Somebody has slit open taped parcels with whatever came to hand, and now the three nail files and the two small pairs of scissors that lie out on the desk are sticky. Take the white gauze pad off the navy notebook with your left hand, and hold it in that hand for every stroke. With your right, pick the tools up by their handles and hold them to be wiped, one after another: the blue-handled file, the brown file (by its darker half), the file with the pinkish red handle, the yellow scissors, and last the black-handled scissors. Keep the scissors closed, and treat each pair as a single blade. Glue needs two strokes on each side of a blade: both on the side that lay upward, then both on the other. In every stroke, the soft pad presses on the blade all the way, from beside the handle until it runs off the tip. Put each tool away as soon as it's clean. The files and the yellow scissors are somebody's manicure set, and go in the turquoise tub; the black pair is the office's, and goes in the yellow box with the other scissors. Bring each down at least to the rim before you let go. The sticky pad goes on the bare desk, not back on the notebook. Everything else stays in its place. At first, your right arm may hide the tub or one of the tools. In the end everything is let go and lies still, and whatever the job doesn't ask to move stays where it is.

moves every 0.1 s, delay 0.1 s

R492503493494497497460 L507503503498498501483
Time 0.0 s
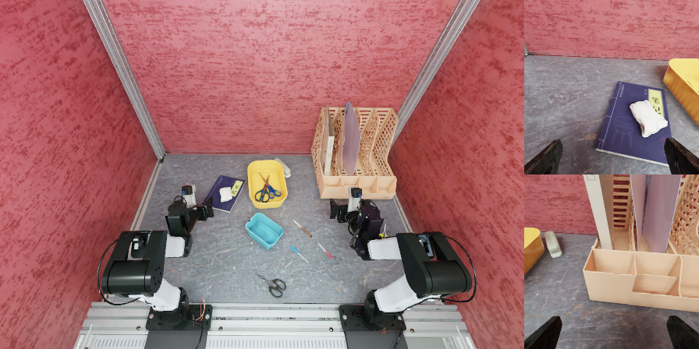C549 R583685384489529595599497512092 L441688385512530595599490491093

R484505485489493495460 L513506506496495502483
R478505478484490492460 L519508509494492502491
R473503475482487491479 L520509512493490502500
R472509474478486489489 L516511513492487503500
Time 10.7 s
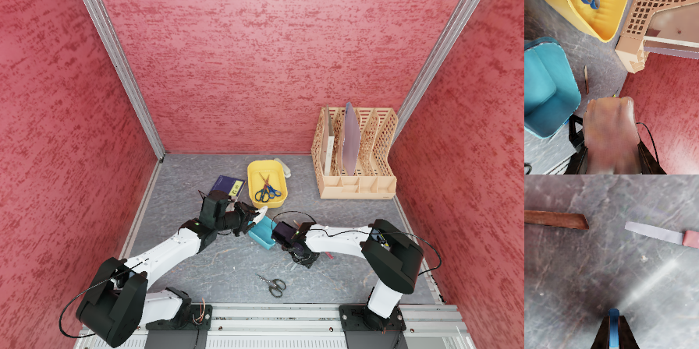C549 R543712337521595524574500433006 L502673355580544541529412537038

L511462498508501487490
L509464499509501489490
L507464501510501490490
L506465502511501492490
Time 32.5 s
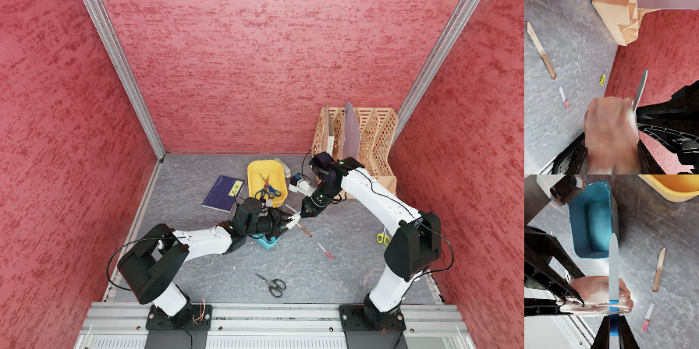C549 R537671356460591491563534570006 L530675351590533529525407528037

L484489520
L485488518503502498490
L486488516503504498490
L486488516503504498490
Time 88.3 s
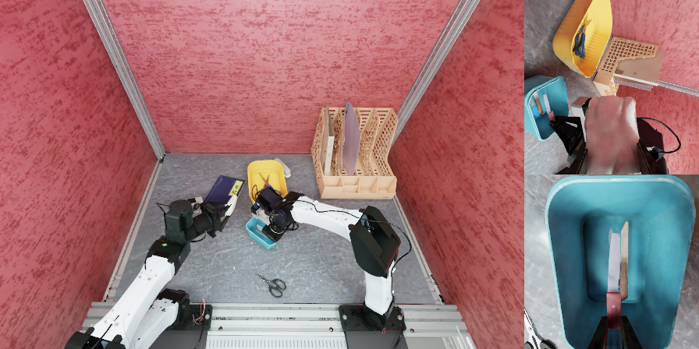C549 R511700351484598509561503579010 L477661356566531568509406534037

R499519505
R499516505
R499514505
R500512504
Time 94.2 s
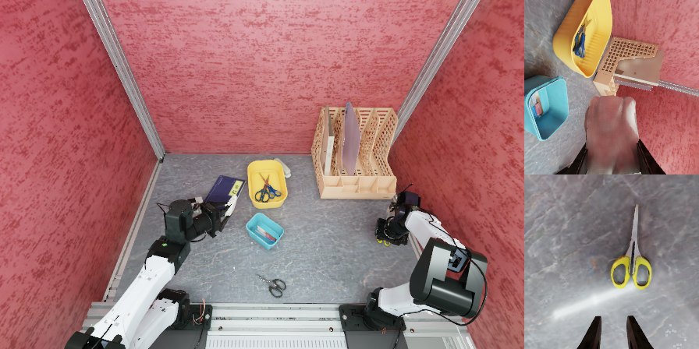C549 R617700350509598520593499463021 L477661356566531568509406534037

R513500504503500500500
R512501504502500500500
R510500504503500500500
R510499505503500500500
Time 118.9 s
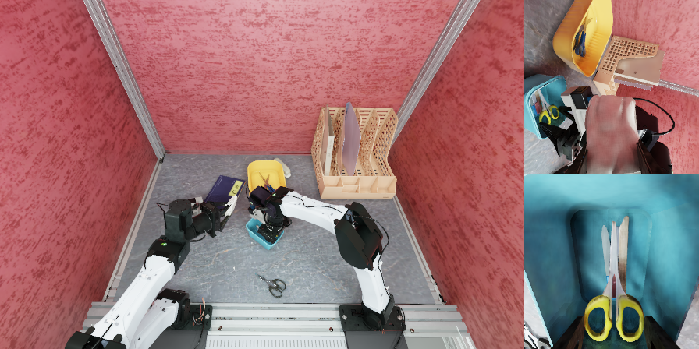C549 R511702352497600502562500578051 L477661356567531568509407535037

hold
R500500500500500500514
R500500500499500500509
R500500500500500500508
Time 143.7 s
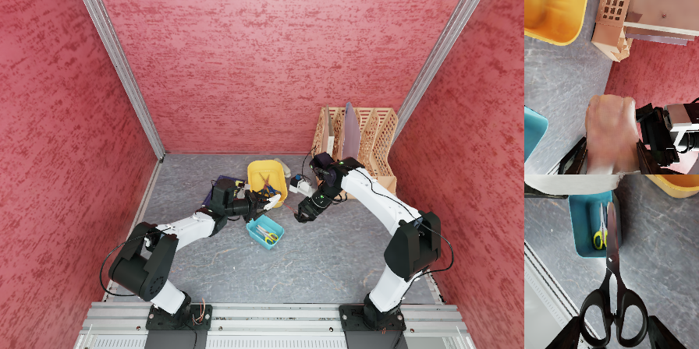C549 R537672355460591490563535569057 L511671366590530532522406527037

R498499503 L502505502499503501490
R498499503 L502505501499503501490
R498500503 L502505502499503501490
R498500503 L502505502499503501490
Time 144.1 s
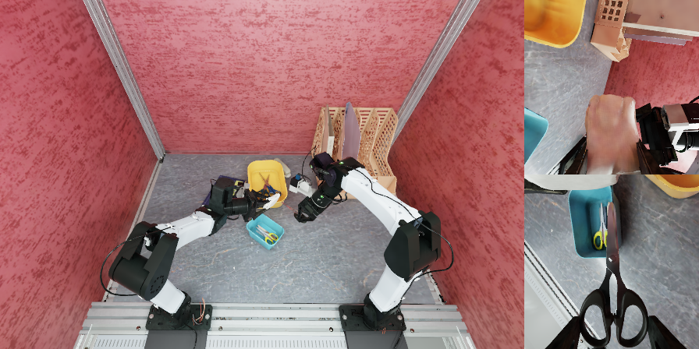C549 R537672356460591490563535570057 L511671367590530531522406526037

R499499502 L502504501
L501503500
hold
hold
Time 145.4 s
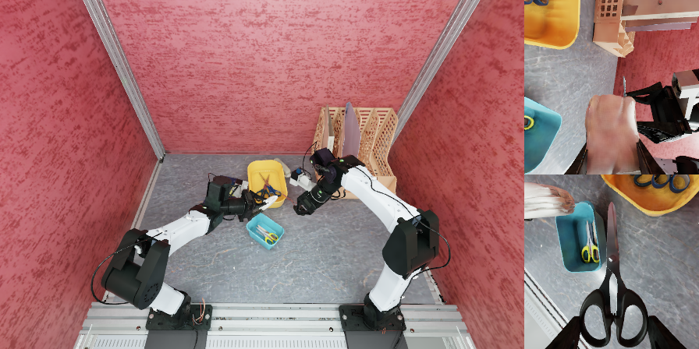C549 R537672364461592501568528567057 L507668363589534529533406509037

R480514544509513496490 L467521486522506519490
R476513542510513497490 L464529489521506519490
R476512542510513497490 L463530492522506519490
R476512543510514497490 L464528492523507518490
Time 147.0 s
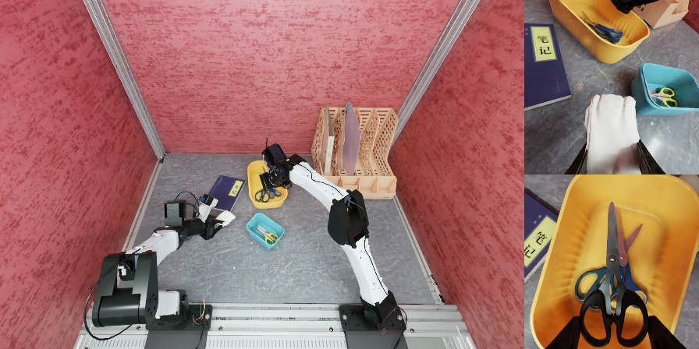C549 R511691406482589541593502537057 L464695361569553549570470435037

R498526512505504499490 L494521497516508508490
R499526509504503499490 L496515500515507507490
R498527508503502499490 L497512501514505505490
R499530506502502499490 L497517498511504504490
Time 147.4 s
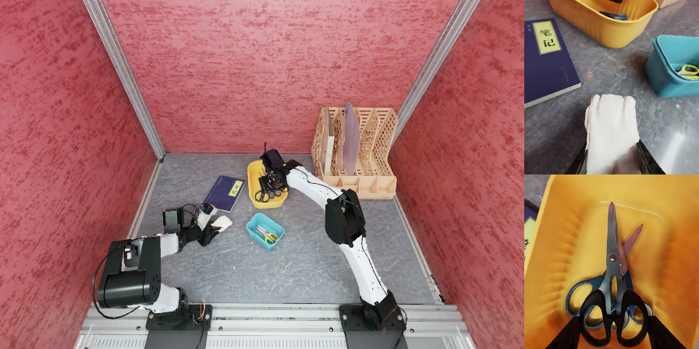C549 R510697408483588544594501535057 L461703361567553552568485428037

R499527505 L499515495508503503490
R500522504 L500510497508503502490
R500516504 L500506498508503502490
R500513503 L500508497506503502490
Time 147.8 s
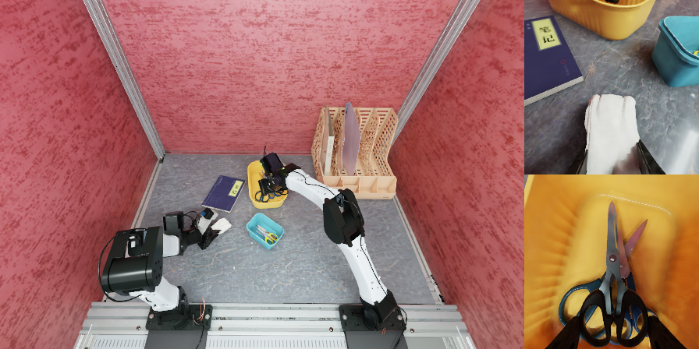C549 R510701408483588544594501535057 L459708361566552554567494426037

R501512503 L500509495505502501490
R501512502 L501509495504502501490
R501512502 L501509494503502501490
R501512501 L501507494503502500490
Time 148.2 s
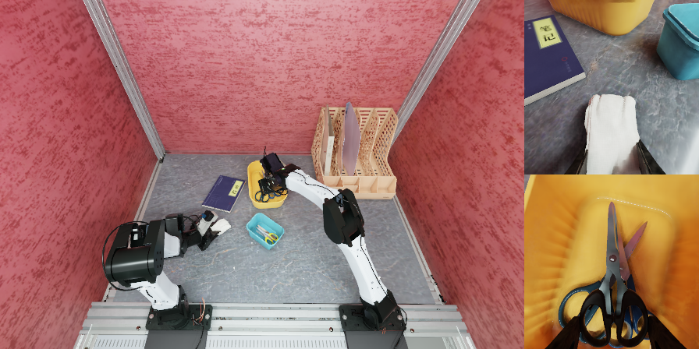C549 R510702409483588545594501534057 L459711362565552555566497425037

R501510501 L501504494
R501505500 L502503493
L503501493
R500497501 L504501492
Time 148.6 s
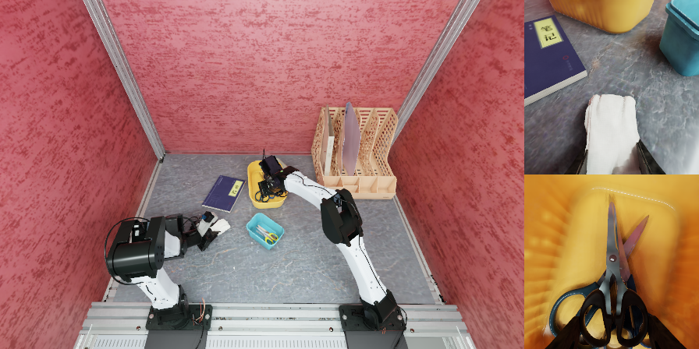C549 R510705409485588545594499533057 L458712362565551556566500424037

R500497501 L504502491
R500498500 L504502491
R500498500 L503502493
R500498500 L502500496
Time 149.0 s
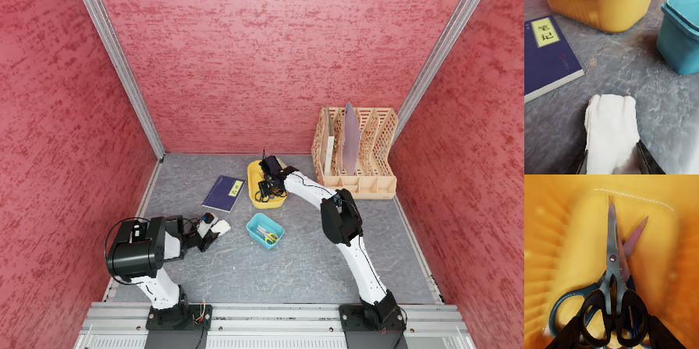C549 R510705409485588545594499533057 L458712361566551556565500424037

R500498500
R500498500
R500498500
R500498500
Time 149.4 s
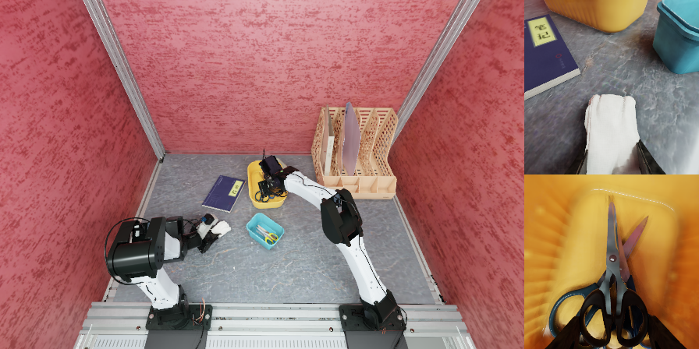C549 R510705409485588545594499533057 L459712360566550555565499424037

R500498500
R500498500501500501514 L500500500500500500532
R500498500501500501514 L500500500500500501532
R500498500500500500512 L500500500500500501528
R499494501
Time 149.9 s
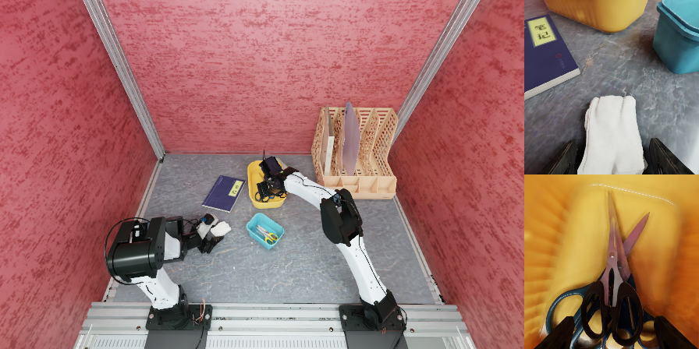C549 R510706408485588545594499533070 L459712360566550555565499424067

R499493502
R498493502
R499494501
R499484500 L499491500
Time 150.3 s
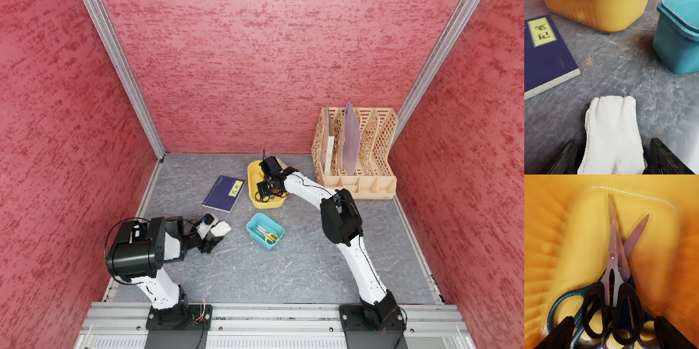C549 R510705409485588545594499533070 L459712360566550556565499424067

R500476499 L499482500
R501464497 L496473499
R503458493 L494469497
R507457484 L490472493
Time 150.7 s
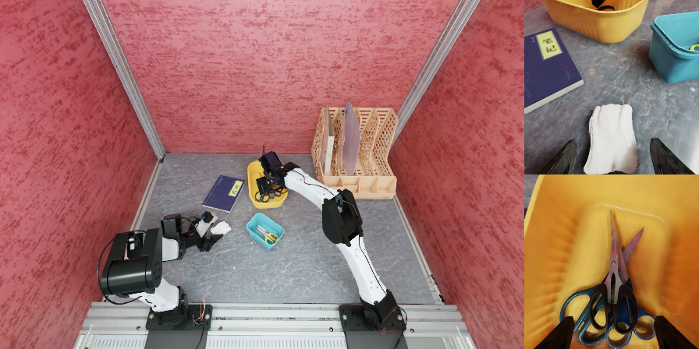C549 R509699410485588546594499533070 L459705360566549557565502424067

R509454479 L487474487496500499500
R506463483 L491486487495501498500
R503476488 L498495489495502498500
R502492493 L503502493495503498500
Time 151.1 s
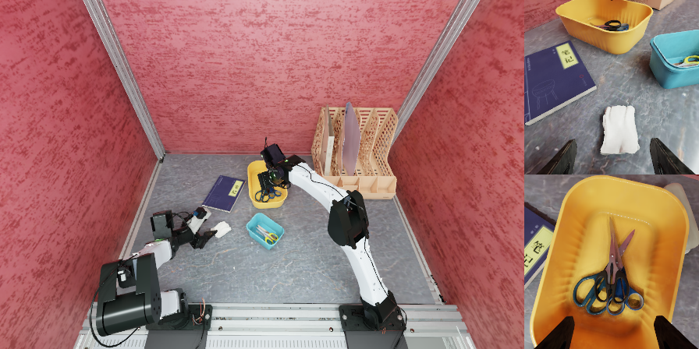C549 R511687406484587546594500533070 L454697358564549559566503425067

R502501495 L502501497497502499500
R502502496 L501498500
R501501497 L501497502
R501500498 L501496503
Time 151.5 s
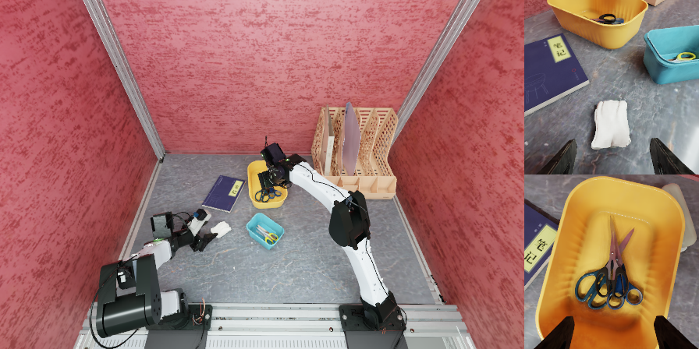C549 R511686405484588545594500533070 L455698357565551556565499424067

R501500498 L500497502
L500499501
hold
hold
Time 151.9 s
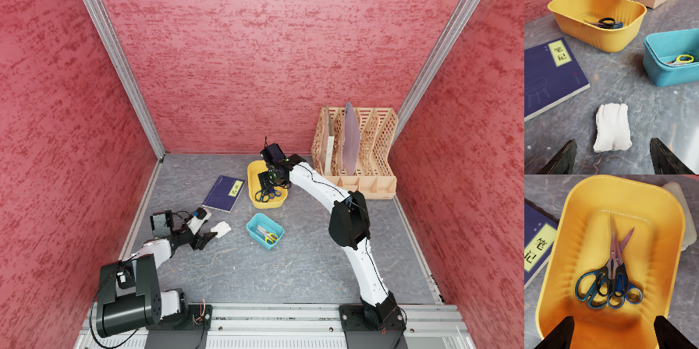C549 R511686405485588545594499533070 L455697357566550556565500424067

hold
hold
hold
R500498500
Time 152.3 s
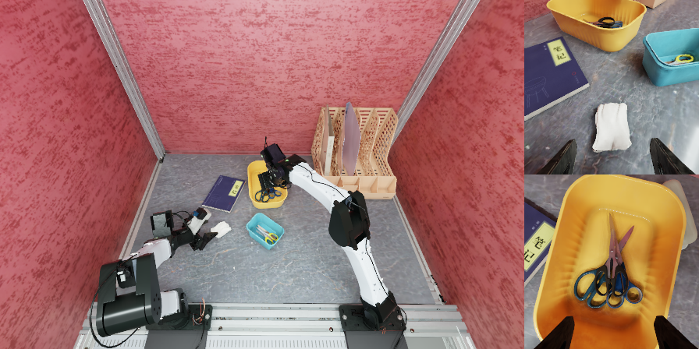C549 R512686404485588545594499533070 L455697357566551556565499424067

hold
hold
hold
hold
hold
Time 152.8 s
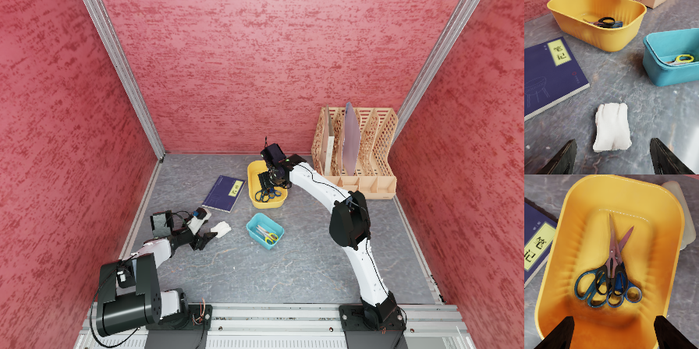C549 R512686404485588545594499533070 L455697357566551556565499424067

hold
hold
hold
hold
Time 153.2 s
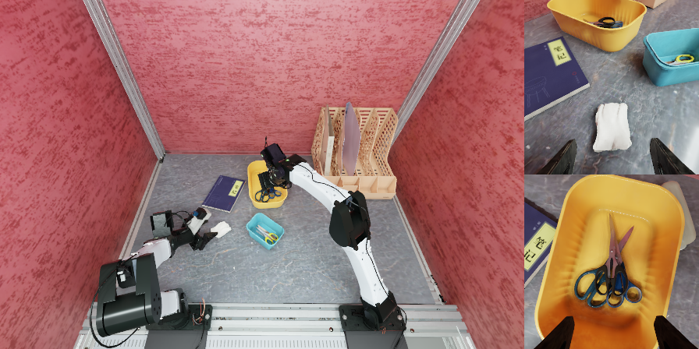C549 R512686404485588545594499533070 L455697357566551556565499424067

hold
hold
hold
hold
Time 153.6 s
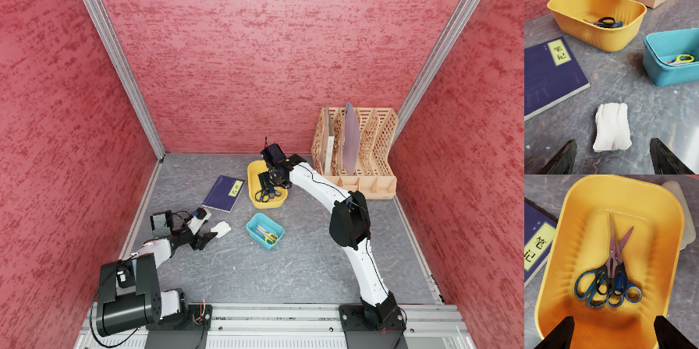C549 R512686404485588545594499533070 L455697357566551556565499424067

hold
hold
hold
hold
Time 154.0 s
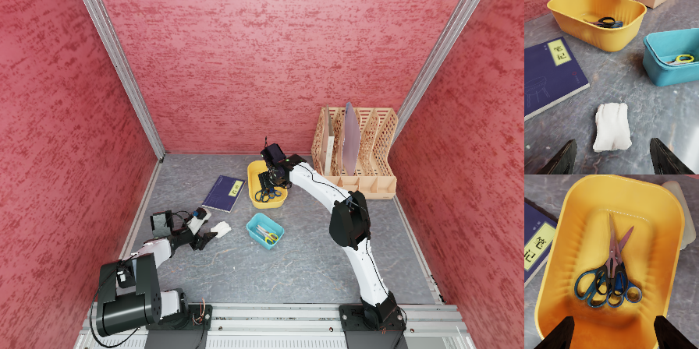C549 R512686404485588545594499533070 L455697357566551556565499424067

done
